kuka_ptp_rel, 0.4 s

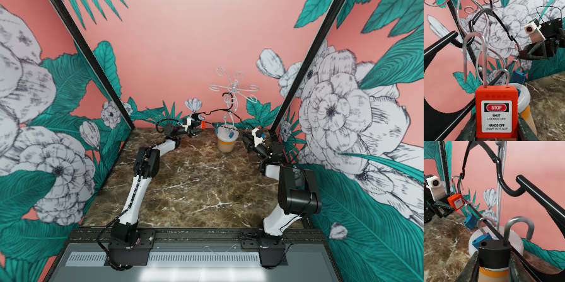R joints -8 100 44 62 -48 2, 453 -247 232, 77 64 7, 64 -77 3, 30. L joints -15 156 121 69 70 -11, 545 -5 213, 3 -98 19, -93 -10 -35, 39. Camera -52 -61 799, 64 -1 -77, 0 -100 1

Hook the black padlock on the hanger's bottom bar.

R: PTP_REL {A1 0.11, A2 2.22, A3 -1.23, A4 2.95, A5 0.33, A6 -0.16}
R: GRIP(0.0)
L: PTP_REL {A1 0.35, A2 3.27, A3 2.57, A4 1.21, A5 -0.12, A6 -0.28}
L: GRIP(0.0)
